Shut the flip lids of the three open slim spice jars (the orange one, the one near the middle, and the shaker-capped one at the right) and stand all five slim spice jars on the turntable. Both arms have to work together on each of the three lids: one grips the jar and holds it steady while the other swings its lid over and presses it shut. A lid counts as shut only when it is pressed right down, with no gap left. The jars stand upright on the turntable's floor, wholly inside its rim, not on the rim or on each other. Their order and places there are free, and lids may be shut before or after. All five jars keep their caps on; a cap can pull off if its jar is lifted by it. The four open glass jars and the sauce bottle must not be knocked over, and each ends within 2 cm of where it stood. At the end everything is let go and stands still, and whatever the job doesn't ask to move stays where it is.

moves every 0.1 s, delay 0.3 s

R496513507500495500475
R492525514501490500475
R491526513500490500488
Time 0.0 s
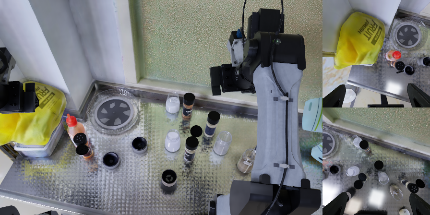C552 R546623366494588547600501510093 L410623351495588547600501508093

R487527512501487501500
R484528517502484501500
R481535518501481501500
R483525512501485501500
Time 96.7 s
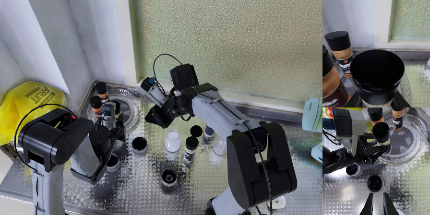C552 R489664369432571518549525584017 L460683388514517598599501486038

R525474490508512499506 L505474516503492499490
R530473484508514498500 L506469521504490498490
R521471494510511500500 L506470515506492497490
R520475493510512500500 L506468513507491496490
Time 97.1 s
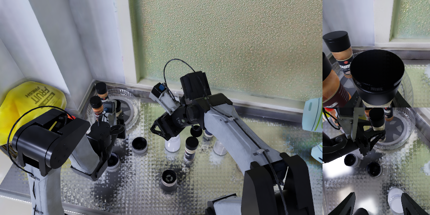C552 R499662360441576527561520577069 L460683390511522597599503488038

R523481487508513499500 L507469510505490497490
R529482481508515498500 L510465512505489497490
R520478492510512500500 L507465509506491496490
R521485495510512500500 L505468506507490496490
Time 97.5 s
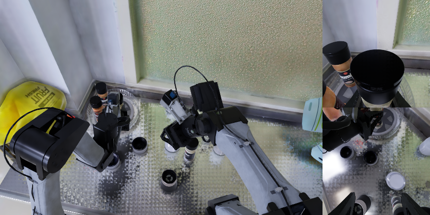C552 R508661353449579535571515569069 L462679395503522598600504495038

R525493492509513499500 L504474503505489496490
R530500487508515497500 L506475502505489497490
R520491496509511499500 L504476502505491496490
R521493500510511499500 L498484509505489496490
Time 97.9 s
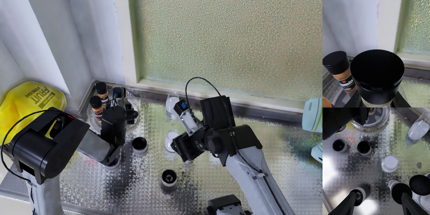C552 R516662345459580543579509560069 L464675398495521598600505504038

R525500500509512499500 L494493515505488497490
R523500500509510499500 L494497516504489497490
R512491505510505500500 L490512519501488499490
R502483508510500500500 L488515523501487499490
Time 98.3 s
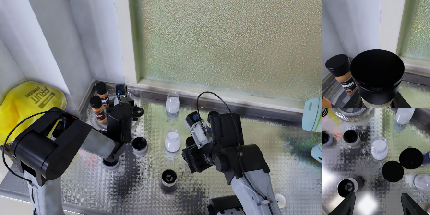C552 R525667340469582549587504549069 L465672400487519597599504512038

R499480509510499501500 L489511520501489499490
R499480509509499501500 L486510518501489499490
R498480509509499502500 L487508517502490498490
R498480509509499502500 L488508517502490498490
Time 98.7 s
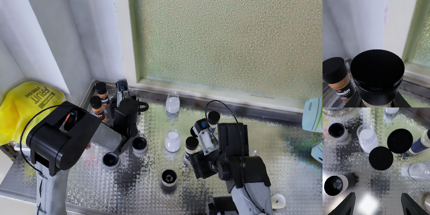C552 R530671339475582551591502542069 L464675406478517596598503521038

R497481509509499502500 L488509514501491499490
R497482508507499502500 L491505510501493499490
R497485506505499502500 L493505507501494499490
R498490504503499502500 L494507505501495499490
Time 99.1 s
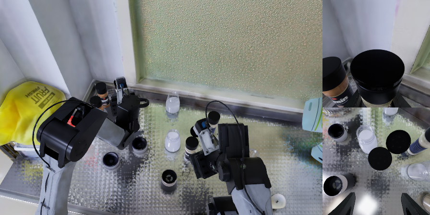C552 R530670339475581553591500542069 L461678411471517594596503529038

R499495502 L494509504500496499490
R499498501 L493509504501496499490
L494507505501496499490
L495506505502496499490
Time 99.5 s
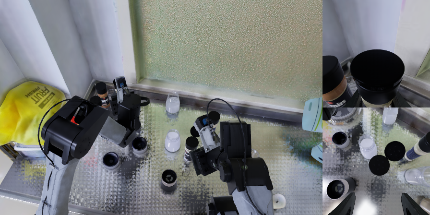C552 R530666341474578557591500542069 L460681413468517593595503532038

L495503504502497499490
L495502503501497499490
L495502502
L496502502
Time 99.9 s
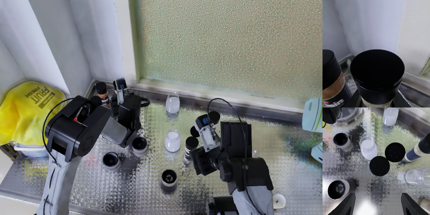C552 R530666341473577557591500543069 L460683414466517593594503534038

L496502502
L496502502
L497502501
L498502500
L499501500
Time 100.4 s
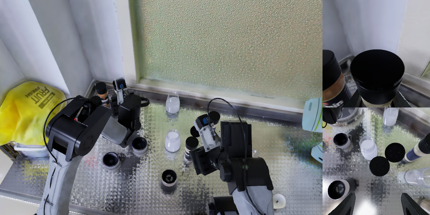C552 R530666341473577557591500543069 L459683414466516592594502534038

L499501500
hold
hold
R499506503 L500501500500500500517
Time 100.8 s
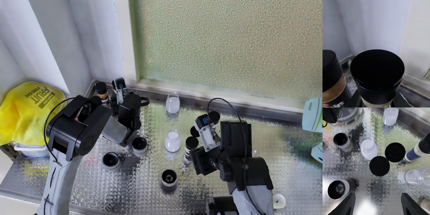C552 R530666341473578557591500543069 L459683415464516592593502536038

R498512506 L499501500500500500517
R497523508 L500501499500500500514
R496535506496501499500 L500500500
R496543505494501499500 L504496491
R497545506494502499500 L507492483
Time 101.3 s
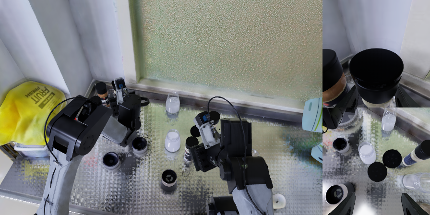C552 R529664344472574561590498543069 L458683415464516592593502536053

R499536501493502499500 L507492483
R499534498493502499500 L508488479
R498531500495502499500 L511481479
R498532500495502499500 L511479478
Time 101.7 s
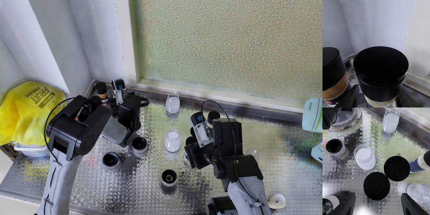C552 R527673349472574561590498544069 L458684414462517591593503538053

R499529496494502499500 L509480483
R500526495495502499500 L506485487
R500523495496502499500 L504488490
R500524495495502499500 L504489491
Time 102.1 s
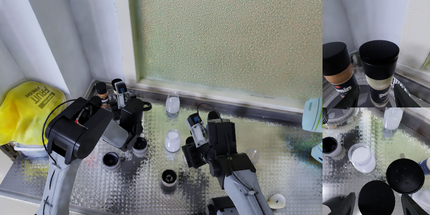C552 R526678352472575560590499544069 L460683409462517591593503538053

R501523494495502499500 L504489492
R501523494495502499500 L505488492
R500523494495502499500 L505489494
R500522494495501498500 L503494497
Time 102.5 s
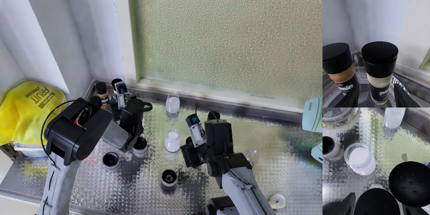C552 R525681354471575560590499544069 L460682408462517591592503538053

R501519492495501498500 L500499498
R502516491496502499500 L499502499
R502514490497502499500
R502513490497501499500
